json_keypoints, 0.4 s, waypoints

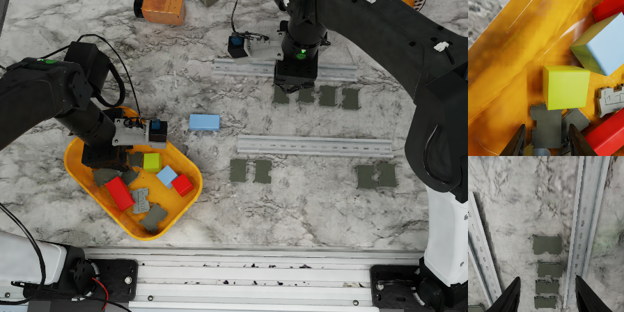R 366 -65 79, 2 11 -99, 100 -7 1, 54. L 224 240 25, -13 -18 -97, -99 -6 15, 43. Camera 7 -6 712, 30 6 -95, 2 -100 -5
{"right": {"points": [363.5, -78.0, 197.8, 328.7, -62.3, 78.2, 402.5, -67.4, 78.9]}, "left": {"points": [239.7, 262.0, 141.7, 192.3, 238.3, 29.5, 254.8, 242.3, 20.1]}}

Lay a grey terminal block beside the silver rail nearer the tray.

{"right": {"points": [363.8, -77.0, 198.0, 328.8, -61.8, 78.4, 402.5, -67.5, 78.9]}, "left": {"points": [240.1, 258.3, 139.2, 192.5, 234.8, 26.9, 255.9, 238.4, 17.6]}}
